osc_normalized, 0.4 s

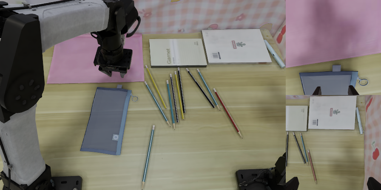R 279 -354 301, 46 2 -89, 1 -100 -2, 95. L 336 121 66, 3 0 -100, -16 -99 0, 38. Camera -52 59 596, 50 -3 -87, -4 -100 1

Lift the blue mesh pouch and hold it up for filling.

[0.000, 0.000, 0.000, 0.000, 0.000, 0.000, -1.00, 0.000, -0.002, -0.065, -0.003, 0.006, 0.000, 0.23]
